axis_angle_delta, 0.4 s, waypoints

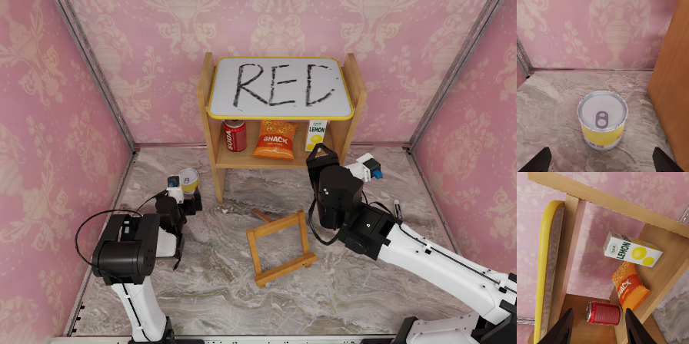R 360 -88 369, 99 -2 -10, -11 -31 -95, 49. L 464 315 85, 97 2 -23, 2 -100 0, 91. Camera -113 62 882, 63 0 -77, 0 -100 0

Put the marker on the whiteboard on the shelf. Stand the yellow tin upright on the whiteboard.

right position: 0.6 -12.0 -11.8; rotation: -0.94 0.27 0.21 29.2; gripper: 5.0
left position: 0.0 0.0 0.0; rotation: -0.92 0.29 -0.27 0.1; gripper: 9.2
